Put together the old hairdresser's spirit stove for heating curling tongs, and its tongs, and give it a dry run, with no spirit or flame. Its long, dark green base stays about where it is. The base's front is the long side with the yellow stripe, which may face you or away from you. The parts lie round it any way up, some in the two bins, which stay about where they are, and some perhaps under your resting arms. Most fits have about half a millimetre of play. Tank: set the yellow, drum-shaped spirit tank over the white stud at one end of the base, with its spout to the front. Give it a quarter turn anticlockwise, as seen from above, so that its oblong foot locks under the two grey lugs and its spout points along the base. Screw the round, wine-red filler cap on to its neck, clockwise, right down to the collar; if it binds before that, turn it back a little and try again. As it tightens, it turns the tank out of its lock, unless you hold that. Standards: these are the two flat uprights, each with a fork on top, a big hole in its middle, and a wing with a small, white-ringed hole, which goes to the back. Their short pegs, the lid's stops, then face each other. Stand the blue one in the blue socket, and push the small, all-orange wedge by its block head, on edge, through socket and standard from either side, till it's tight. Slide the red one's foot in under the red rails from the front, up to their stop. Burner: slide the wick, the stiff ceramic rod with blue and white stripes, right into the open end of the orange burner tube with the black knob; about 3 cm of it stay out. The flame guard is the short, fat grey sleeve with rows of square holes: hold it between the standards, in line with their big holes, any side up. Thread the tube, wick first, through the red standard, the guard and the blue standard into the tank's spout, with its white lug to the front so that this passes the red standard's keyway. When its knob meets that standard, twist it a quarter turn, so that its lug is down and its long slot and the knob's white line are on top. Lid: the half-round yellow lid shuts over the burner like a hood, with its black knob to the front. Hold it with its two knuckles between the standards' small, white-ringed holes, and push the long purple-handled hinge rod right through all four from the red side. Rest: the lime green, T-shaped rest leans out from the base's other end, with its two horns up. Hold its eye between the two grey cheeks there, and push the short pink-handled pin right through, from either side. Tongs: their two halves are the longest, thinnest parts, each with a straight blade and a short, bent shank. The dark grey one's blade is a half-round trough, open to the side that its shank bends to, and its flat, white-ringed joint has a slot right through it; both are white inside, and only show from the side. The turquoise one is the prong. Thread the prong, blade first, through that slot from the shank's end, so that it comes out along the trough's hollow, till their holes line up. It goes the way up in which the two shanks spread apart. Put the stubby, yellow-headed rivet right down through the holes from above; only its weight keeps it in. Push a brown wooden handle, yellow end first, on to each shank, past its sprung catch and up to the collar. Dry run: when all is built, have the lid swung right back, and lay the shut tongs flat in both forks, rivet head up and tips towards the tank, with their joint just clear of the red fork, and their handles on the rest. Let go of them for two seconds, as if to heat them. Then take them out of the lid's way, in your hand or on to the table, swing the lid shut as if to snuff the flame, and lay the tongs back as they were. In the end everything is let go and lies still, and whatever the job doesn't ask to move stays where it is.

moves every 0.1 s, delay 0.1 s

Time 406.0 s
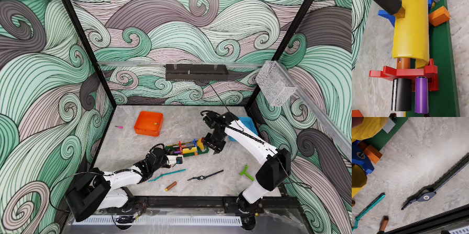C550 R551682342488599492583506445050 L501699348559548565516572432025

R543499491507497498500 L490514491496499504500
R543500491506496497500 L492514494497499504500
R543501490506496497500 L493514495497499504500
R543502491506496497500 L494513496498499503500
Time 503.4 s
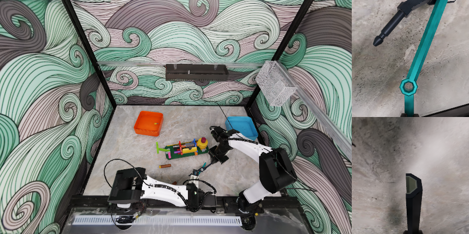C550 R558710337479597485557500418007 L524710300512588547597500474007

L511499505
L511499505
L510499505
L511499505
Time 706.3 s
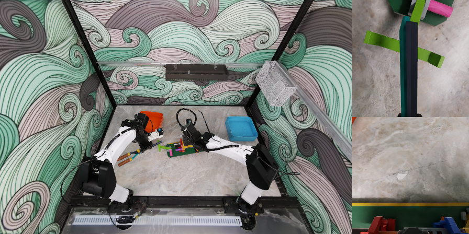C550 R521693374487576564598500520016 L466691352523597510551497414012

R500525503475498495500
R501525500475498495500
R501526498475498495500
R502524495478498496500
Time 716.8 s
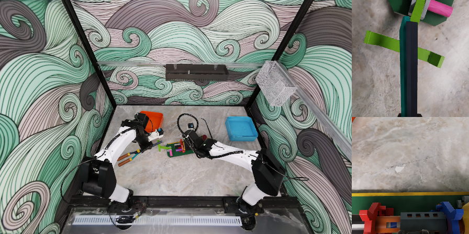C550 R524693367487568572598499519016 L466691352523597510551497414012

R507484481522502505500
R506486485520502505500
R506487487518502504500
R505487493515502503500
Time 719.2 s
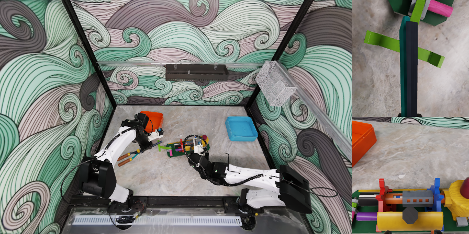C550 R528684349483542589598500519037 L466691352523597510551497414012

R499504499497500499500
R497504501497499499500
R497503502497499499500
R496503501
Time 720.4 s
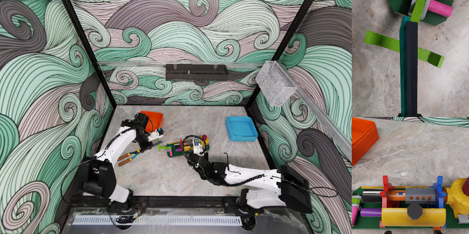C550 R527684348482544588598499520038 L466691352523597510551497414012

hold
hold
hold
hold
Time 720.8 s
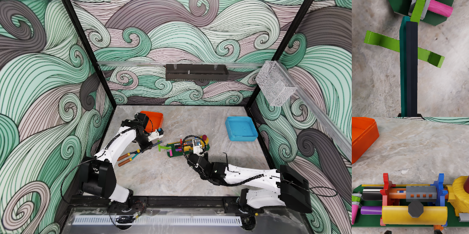C550 R527684348482545588598500520038 L466691352523597510551497414012

R503505500500502500495
R505511500500503500495
R511525499499506500495
R517538497498508499495
R518537497499508499495
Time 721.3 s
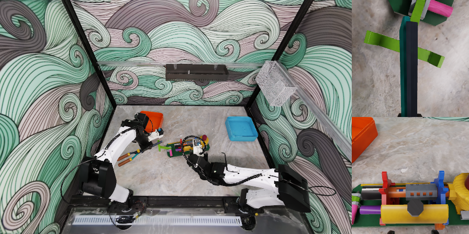C550 R527688348484546587598501518032 L466691352523597510551497414012

R520538497499509499495
R519535498501510501495
R520536498501511501495
R521536500501511500495
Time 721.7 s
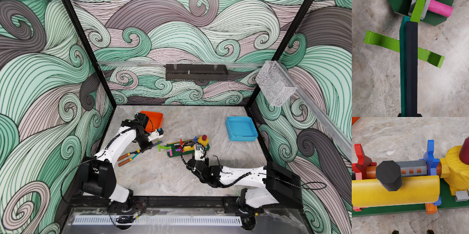C550 R532700347491550586599500511025 L466691352523597510551497414012

R519530503502510501495
R517524504502509501495
R515519508503507501495
R512514510503505500495
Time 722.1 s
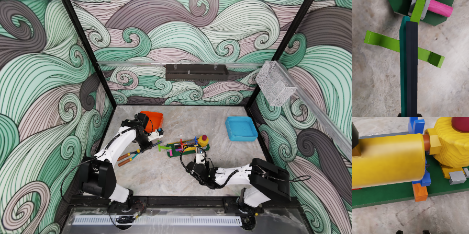C550 R535710347497552585600500504018 L466691352523597510551497414012

R511511510503504499495
R509509509503502498495
R508508507503501498495
R507508506502500497495
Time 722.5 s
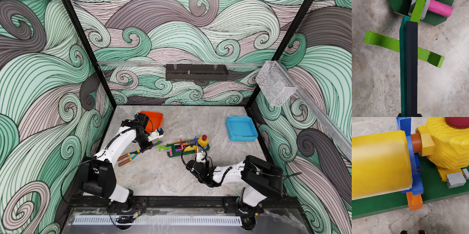C550 R537713351499551586600503499010 L466691352523597510551497414012

R507508505501500497495
R506508504501499496495
R505508504500499497500
R505508501500498497500
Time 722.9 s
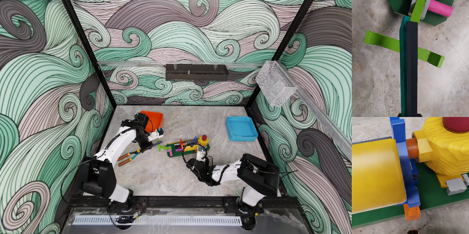C550 R537714353500550587600503498000 L466691352523597510551497414012

R504506499500498497500
R504506498500498497509
R505507497499499496500
R506507496499499496500
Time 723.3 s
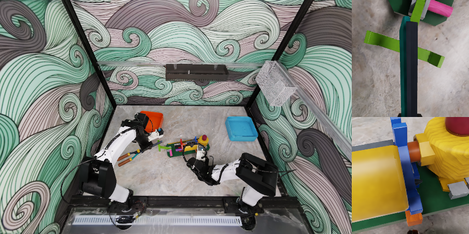C550 R537714354500549587600503498000 L466691352523597510551497414012

R506507496499499496500
R506506496499499496500
R504505497
R502502499
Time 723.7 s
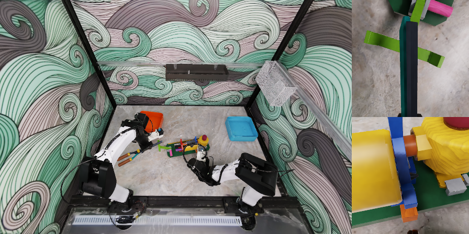C550 R538715354501550587600501499000 L466691352523597510551497414012

hold
hold
hold
hold
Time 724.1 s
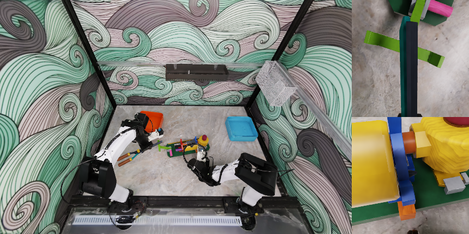C550 R538716354501550587600500499000 L466691352523597510551497414012

R498497501501500501500
R496496502501500502500
R494494503
R493493504502500503500
R493493505502500503500
R492493507502500503500
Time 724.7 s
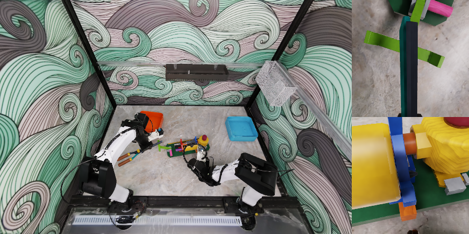C550 R538715354500550587600500500000 L466691352523597510551497414012

R492494508501501503500
R491494510501501503500
R491494511501501503500
R493495510
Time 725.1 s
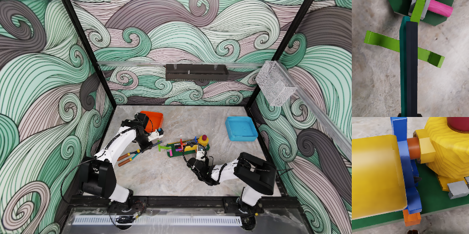C550 R537715355500549587600501499000 L466691352523597510551497414012

R493495510
R493494510
R492494510
R492494509501499503500
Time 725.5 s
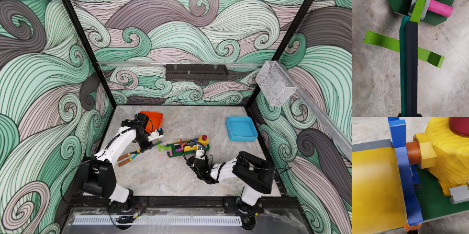C550 R537715356501550587600501498000 L466691352523597510551497414012

R494495507501500503500
R496496506501500502500
R498498504
R499499503500500502500
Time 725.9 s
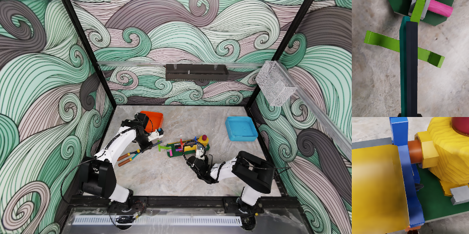C550 R537716357501550587600500499000 L466691352523597510551497414012

R499499504
R499498504
R499498504
R499498503
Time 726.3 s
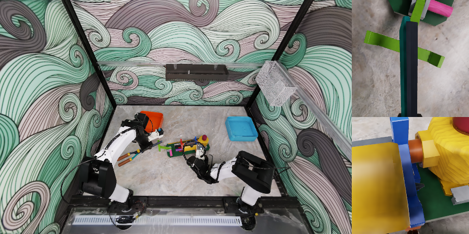C550 R537716357501550586600500500000 L466691352523597510551497414012

R499498503
R499498503
R500500500500500500500
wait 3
R500499497 L507498501500502500490
R500499494 L514495503
R500496488 L526492508500505500490
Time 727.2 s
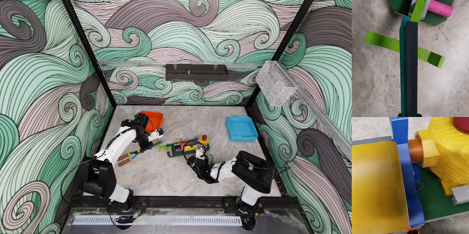C550 R537716357500551586600500500000 L466691352523597510550497414012

R500493483 L537491511499506500490
R502491481 L536492510499505500490
R504488479 L536494509499504501490
R507487479 L536495508498504501490
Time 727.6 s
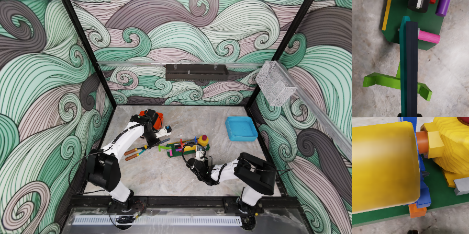C550 R536715353498551586600501502000 L477688356524597509543497410012

R509487477501503498500 L540495510499505501490
R510489481501503498500 L541497511499505501490
R511491485501503497500 L540499510499505502490
R511494488501504497500 L540499510499505502490
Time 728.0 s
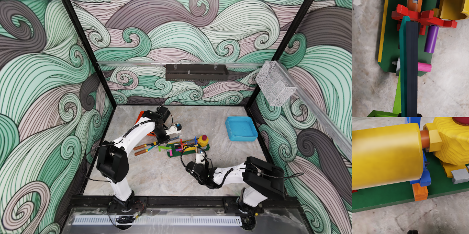C550 R535712348497551586600503502000 L491687360525597506535497407012

R510495490501503497500 L526500506499503502490
R508495493501503497500 L525501505499503502490
R507494496502502498500 L528502506498503502490
R506494497502502498500 L537502510499505502490
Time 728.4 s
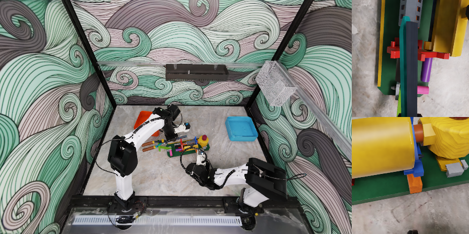C550 R536712346498553585600501501000 L502686363525597505530497405012

R505493497503502499500 L529504506499504501490
R505493497503502499500 L523506502498503502490
R504494497502502499500 L518506501498503502490
R504497498 L521505505499503501490
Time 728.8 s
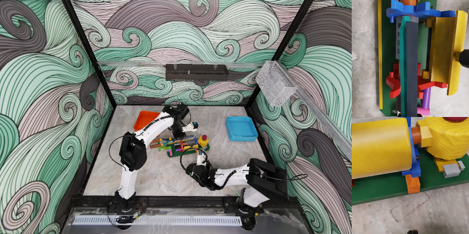C550 R537711346499551586600501500000 L512688365524597503524497403012

R503499499 L520507503499503501490
L515506500499503502490
L511507499
L508507500
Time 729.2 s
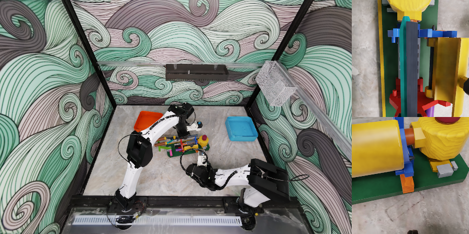C550 R538711345501551586600500499000 L518689367524597502521497402012

R498499501 L506508500
R498499501 L506509501500501501490
R498499501 L507508501
R498499501 L506508501
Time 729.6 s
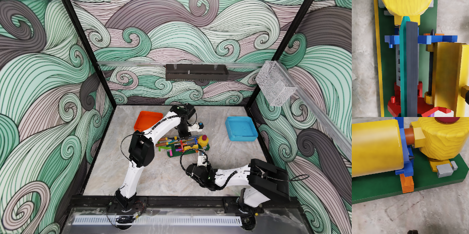C550 R538711345501551586600499499000 L520691367523597501521496402012

R498499501 L505508501
R498499501 L504506502
R498499501 L503506501
R498499501 L502506500
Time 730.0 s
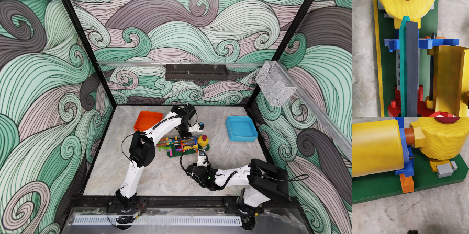C550 R538711345501551586600499499000 L521692368524597501520496402012

L502506499
L502506499
L501505499
L501503500
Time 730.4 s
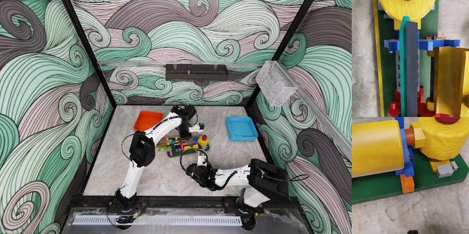C550 R538711345501551586600500499000 L521693368524597501520497402012

L500503500
L500502500
hold
hold
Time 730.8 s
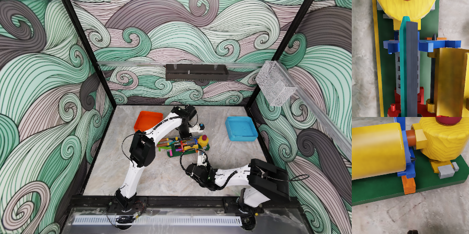C550 R538710345501551586600500499000 L521693368523597502520497402012

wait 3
L498499498
L497499496499500500490
L497501496
L498500497
L499500498
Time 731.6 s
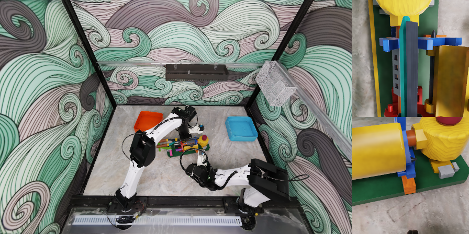C550 R538710345501551586600500499000 L520695367522598500520495402012

L500501499
L500498500502500497490
L501497500502500497490
L501496500503500497490
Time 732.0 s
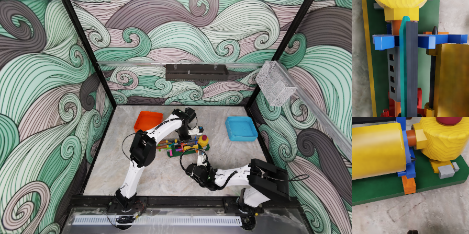C550 R538710345501551586600500499000 L520699366521598499520495402012

L500494499502500497490
L499496499
L499499499
L500500500500500500490
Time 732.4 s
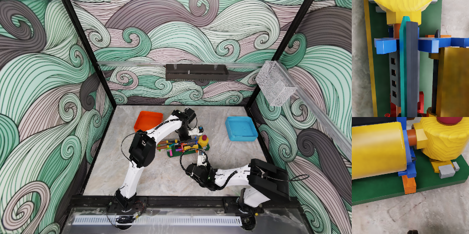C550 R538710345501551586600500499000 L520700367523597501520496402012

L500500500
hold
hold
L500500500500500500518
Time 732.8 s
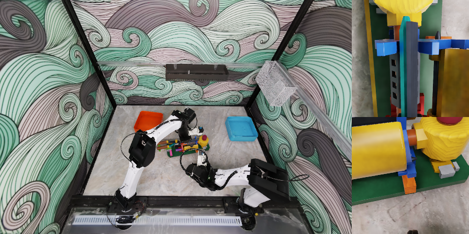C550 R538710345501551586600500499000 L521700367523597501520496402012

L500500500500500500518
L500499500500500500515
hold
hold
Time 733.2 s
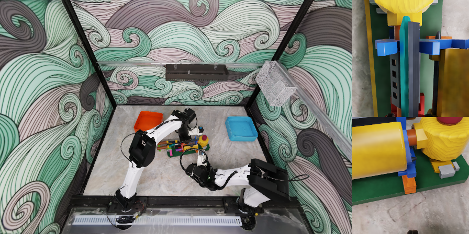C550 R538710345501551586600500499000 L521700367523597501520496402028

hold
L499497500
L498495500
L496487500
L494480500
L492473501
L490470499
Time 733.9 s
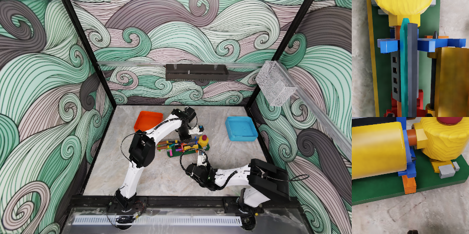C550 R538710345501551586600500499000 L521696367523597501520496402028

L490474497
L489479497
L489486498
L491491500
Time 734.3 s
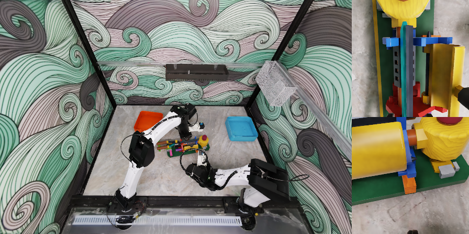C550 R538710345501551586600500499000 L520689366523597501520496402028

L492494501
L493495502
L494495503
L495495503
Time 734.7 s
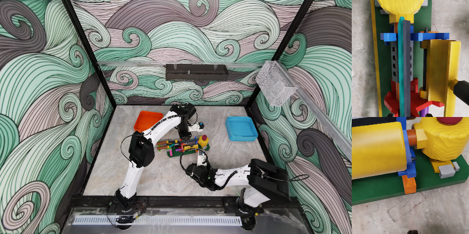C550 R538710345501551586600500499000 L519689366523597500520495402028

L496495502
L498495501
L500495499
L500496499
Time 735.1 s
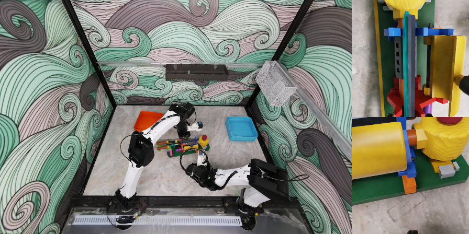C550 R538710345501551586600500499000 L518689367522597500520496402028

L500496499
L500496499
L500496499
L500496499
L500498499
